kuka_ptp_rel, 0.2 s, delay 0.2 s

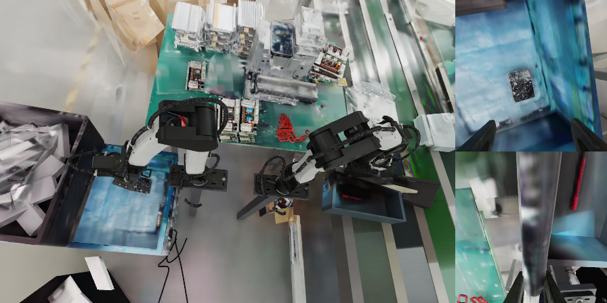R joints -68 80 54 -59 3 27, 82 -381 85, -1 -9 -100, -100 9 0, 20. L joints 99 88 30 -20 15 21, 7 399 -22, 23 24 -94, 95 -26 16, 80. Camera -263 169 875, 40 -12 -91, 6 -99 16

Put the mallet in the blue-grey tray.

R: PTP_REL {A1 -4.39, A2 2.26, A3 2.32, A4 -0.01, A5 -0.01, A6 -3.60}
R: GRIP(0.0)
L: GRIP(80.3)
